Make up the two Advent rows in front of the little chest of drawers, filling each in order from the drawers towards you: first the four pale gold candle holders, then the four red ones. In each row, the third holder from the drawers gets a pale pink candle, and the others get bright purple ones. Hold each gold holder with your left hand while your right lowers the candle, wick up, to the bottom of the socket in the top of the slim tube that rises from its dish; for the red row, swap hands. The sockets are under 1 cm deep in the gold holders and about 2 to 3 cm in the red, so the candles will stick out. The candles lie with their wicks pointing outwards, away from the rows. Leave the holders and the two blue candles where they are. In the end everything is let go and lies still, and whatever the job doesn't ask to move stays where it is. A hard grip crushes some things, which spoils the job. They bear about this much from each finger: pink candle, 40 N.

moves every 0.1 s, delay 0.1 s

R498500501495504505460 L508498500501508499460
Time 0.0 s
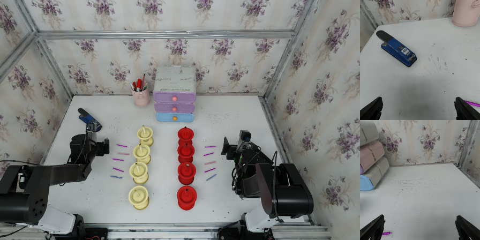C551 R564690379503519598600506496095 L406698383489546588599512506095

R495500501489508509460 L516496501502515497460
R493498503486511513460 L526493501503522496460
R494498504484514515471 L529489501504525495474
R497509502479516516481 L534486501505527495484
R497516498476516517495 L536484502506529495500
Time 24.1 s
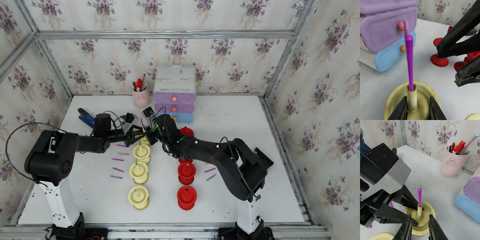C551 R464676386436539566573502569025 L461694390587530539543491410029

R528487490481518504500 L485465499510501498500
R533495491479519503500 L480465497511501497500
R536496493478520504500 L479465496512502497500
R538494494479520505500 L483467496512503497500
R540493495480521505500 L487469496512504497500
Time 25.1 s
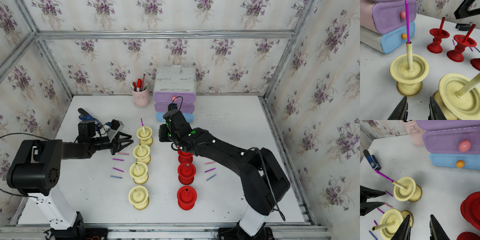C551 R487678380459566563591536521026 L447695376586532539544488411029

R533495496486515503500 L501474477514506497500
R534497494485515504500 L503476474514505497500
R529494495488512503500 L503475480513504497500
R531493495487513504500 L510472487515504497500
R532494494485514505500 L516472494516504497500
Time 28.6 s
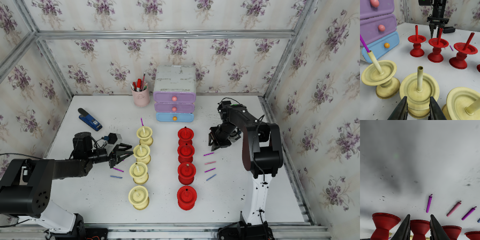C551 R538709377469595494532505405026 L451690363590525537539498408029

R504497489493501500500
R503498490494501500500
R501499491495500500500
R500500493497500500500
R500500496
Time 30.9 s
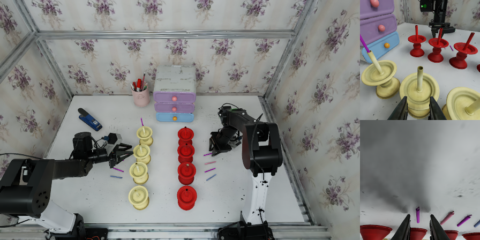C551 R539714373467594489530499405027 L451690363590525537539498408029

R500512501
R500512501
R500500500
hold
hold
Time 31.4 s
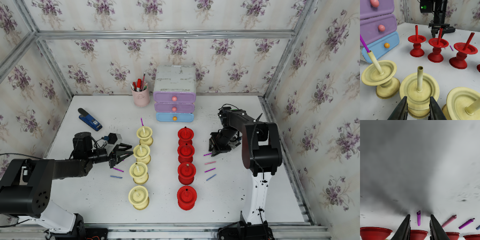C551 R539715373466594489530500405027 L451690363590525537539498408029

hold
R500500500500500500473
R500500500500500500473
R500501500500500500490
hold
hold
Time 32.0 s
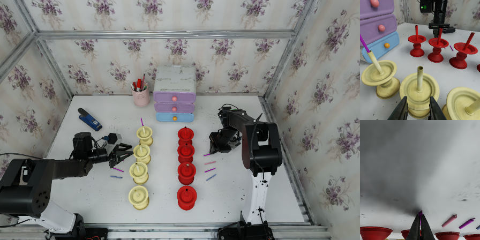C551 R539715373466593489530500405003 L451690363590525537539498408029

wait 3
R501495500
R501489500
R500481499506494498497 L503501502
R499472501512489497497 L507501503
R496464501519484496497 L511502504
R494460500522481496497 L513503505
R488462499523479495497 L515505505
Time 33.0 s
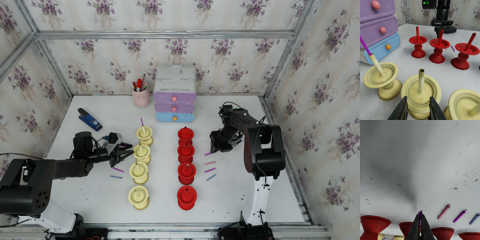C551 R539709372469595494536506407003 L452689364589524538539500408029

R486465501523479495497 L515506507
R484467500524479495497 L515506507497499499500
R483467500524479495497 L515506508497499499500
R480466500525479495497 L513505507
R478466501526479495497 L512505507
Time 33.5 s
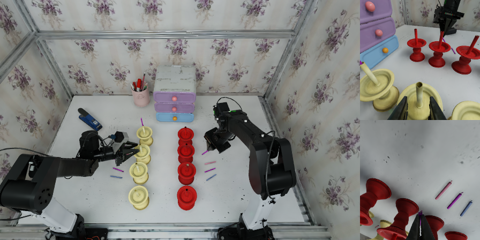C551 R533698368473596509558523422003 L457689365590524537538501408029

R476467500526479495497 L509505505
R474467500526480495497 L506506503
R472467500526480495497 L503507502497499500500
R471467500527480496497 L503507501497500500500
R470467500527481496497 L503507501497500500500
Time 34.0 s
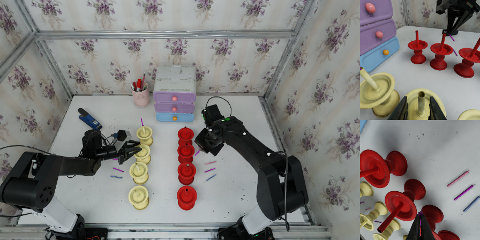C551 R523689364474593525577536446003 L459689367589524538539501408029

R469467500527481496497 L503507500497500500500
R467467501527481496497 L503506500
R466468501528481497497 L502504500
R466468501528482497497 L501502500499500500478
R465467502528482498497 L500501500500500500478
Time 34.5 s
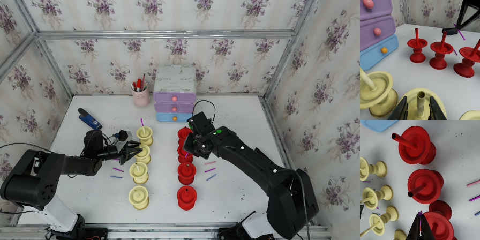C551 R510682359471587540589540477003 L460690367589525538539499408024

R464466503528482498497 L500500500500500500489
R463467503529482499497
R462468502529482499497
R461467502529482499497
R461466504529482500497
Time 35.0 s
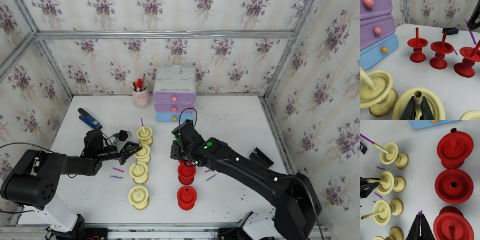C551 R497677355464578552593537510003 L460691367589525538539498408010

R460466505529482501497 L500501500
R460470505529482501497
R459472505529482501497
R458477507528482500497
R460480508527482500497
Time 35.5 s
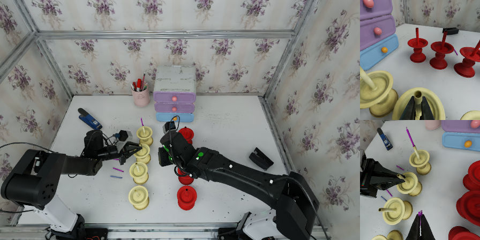C551 R482673353452563560587525543003 L460691367589525538539499408010

R469480509522487502497
R472480509521488503497
R473479509520488503497
R473482507520488503497
R477483505516490503497
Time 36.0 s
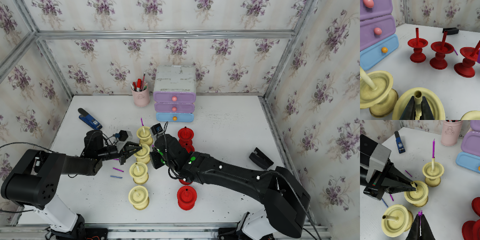C551 R475673355446555563580513558003 L460691367589525538539499408010

R480484504515490504497
R481483505514490505497
R481485505513490505497
R481486506513490504497
R481485506513490504497
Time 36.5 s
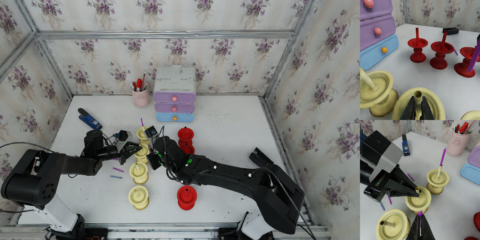C551 R470674356440550563574504567003 L460691367589525538539499408010

R483484505512491505497
R487484504510493505497
R490483504508495506497
R492482504507497506497
R493483504506498506497
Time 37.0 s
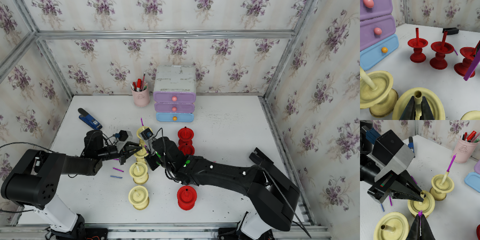C551 R468674356437546562570499572003 L460691367589525538539499408010

R494485504505498506497
R494485504505498505497
R495487503504498505497
R496489502503499504497
R497492501502499503497
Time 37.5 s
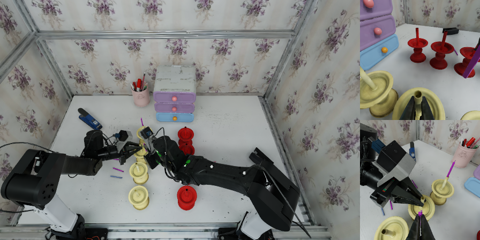C551 R467672357435543562569499573003 L460691367589525538539499408010

R499496501
hold
hold
hold
hold
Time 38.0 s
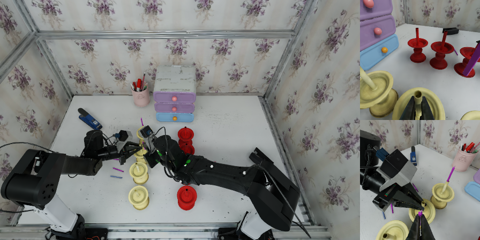C551 R466670358433540563568499573003 L460691367589525538539499408010

R497500504
R494500508
R489500513
R486496516
R487491513
R489490511
R489492510
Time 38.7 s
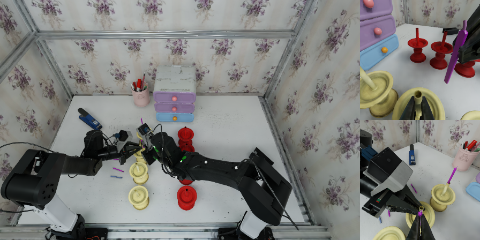C551 R463673362434542562568499573003 L460691367589525538539499408010

R489493511
R490493510
R491494509
R491495508
R491497508
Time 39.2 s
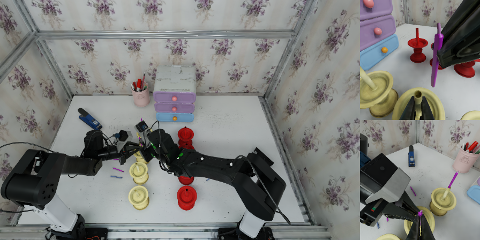C551 R461673365434542562568499573003 L460691367589525538539499408010

R492496507
R493493506
R493490505
R494488505502500502497
R494489504502500502497
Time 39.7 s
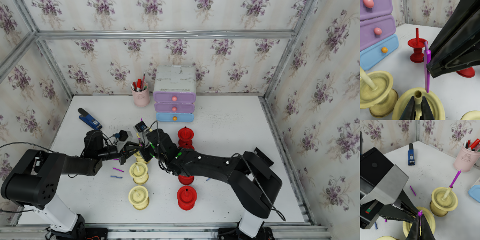C551 R460675365434543562568499573003 L460691367589525538539499408010

R495490504
R495491504
R496492503
R498496502
hold
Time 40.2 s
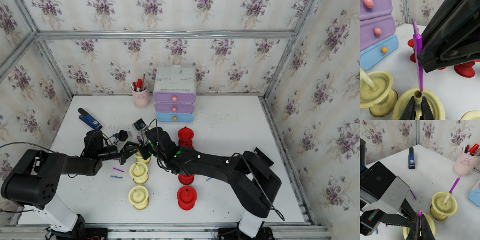C551 R459672366433541562568499573003 L460691367589525538539499408010

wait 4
R500500500501500499497
R500501500501499498497
R500502500
R499504500
R499505500
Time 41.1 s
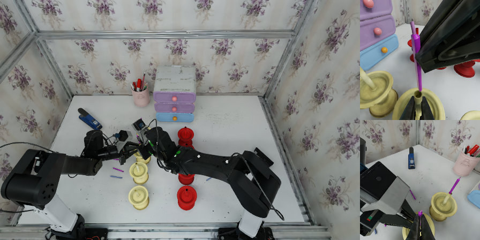C551 R459673367434541562568498574003 L460691367589525538539499408010

R499505500
R500505500500500499497
R500504499
R500505499499500499497
R500506499
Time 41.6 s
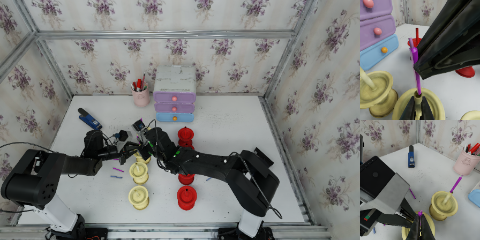C551 R459674367434542562568497574003 L460691367589525538539499408010

R500507499
R500507499499500499497
R500509499
R500509499498500498497
R500508499
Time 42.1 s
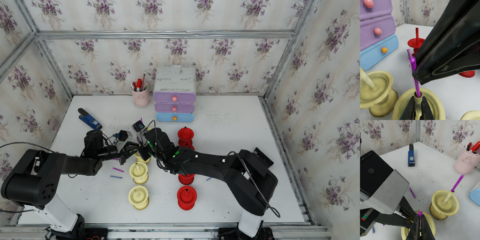C551 R458676367434543562567497574003 L460691367589525538539499408010

R500507499
R500507499
R500509499498500498497
R501510499498500497497
R501512499498500497497
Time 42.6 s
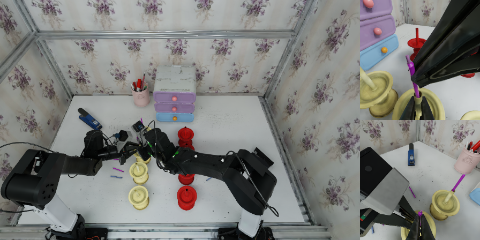C551 R458676367434543562567497574003 L460691367589525538539499408010

R501512499498500497497
R500500500500500500497
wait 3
R501500500501500504497
R502500499502500508497
R502500499502500508497
R502500499502500506497
R502500499500500504520
R502500499500501503520
R502501499499501502515
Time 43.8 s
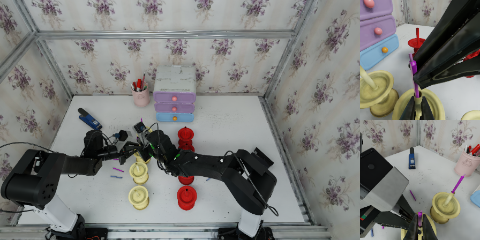C551 R458676367432537563567498574014 L460691367589525538539499408010

R503504498
R503506497
R503505498
R505501495 L501499500
R508496492 L501498500
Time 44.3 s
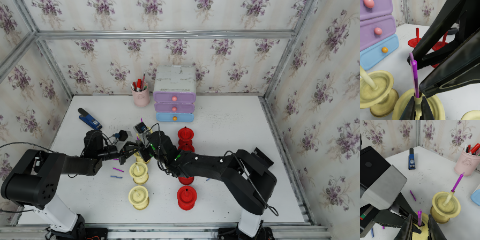C551 R459677367432538563568500574021 L460691367589525538539499408010

R515491486 L500496500500500500521
R519482481 L500494500500500500521
R520476483496505504500 L496489500501500500513
R520477486490510505500 L493481501504500499500
R523486491484515504500 L487477500507500499500
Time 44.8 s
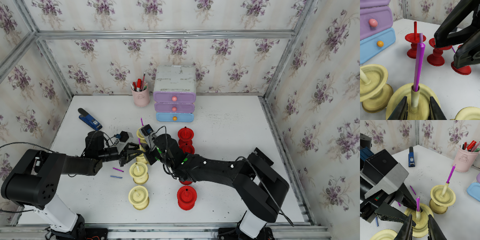C551 R465674363432538563569503572021 L460693365589528535539492408029

R527495491480518503500 L482474499509500499500
R530499493479519502500 L477477498509499499500
R532497495479520503500 L476482494509500499500
R533496497479520504500 L479487493508501500500
R535496498479521504500 L482490493508502500500
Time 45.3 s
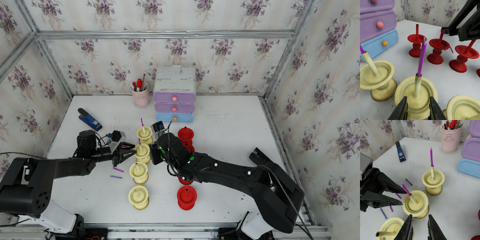C551 R475674360444551565582524552021 L452690363589527537540492409029

R538499499479521504500 L482489488508504500500
R541501501480522504500 L479489482508505500500
R542502500480522504500 L482490472508506500500
R540502499480521504500 L487493464508507500500
R539502499479520504500 L496497457507508499500
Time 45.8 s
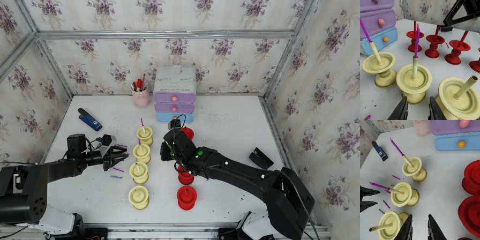C551 R488677360456564564589538524021 L446690358590527534538492408029

R538503498479519505500 L500498456507508499500
R538504496479518505500 L509497465507508499500
R537506494479518505500 L515495474508508499500
R536506494479517505500 L513494487508506500500
R534506494479517505500 L507491496508503500500
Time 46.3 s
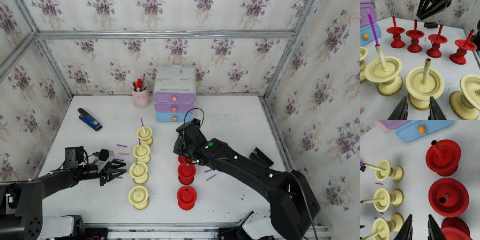C551 R503681362468576556589545489021 L448692342593527526529492405029

R534507494478517506500 L500489504508500500500
R533508493478516505500 L498489505508499500500
R532512493478516505500 L498490505508499500500
R530515493477516505500 L498491505508499500500
R529518492476516504500 L498492505507500500500
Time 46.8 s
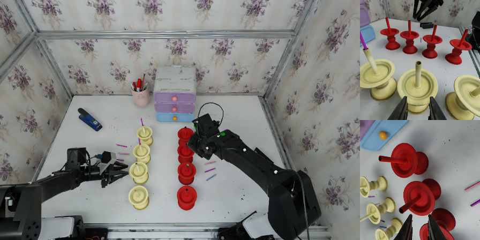C551 R517685363474586544578546457021 L449691341593526524527494404029

R528517492476516505500 L499495504504500499500
R527517492477515505500 L499497502
R526517492477515505500 L499497501
R524517492476515505500 L500499500
R521517491476515505500
